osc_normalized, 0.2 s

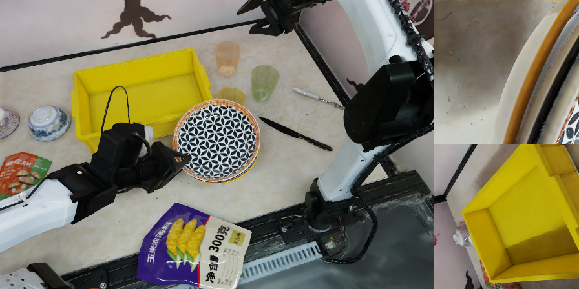R 396 -238 304, 48 59 -65, -41 -50 -76, 45. L 191 -20 119, 27 -75 -61, 10 -60 79, 18. Camera -112 -12 711, 48 -15 -87, -29 -96 0

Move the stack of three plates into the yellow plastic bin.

[0.000, 0.000, 0.000, 0.000, 0.000, 0.000, 0.00, -0.019, 0.020, 0.173, -0.003, 0.013, 0.000, 1.00]
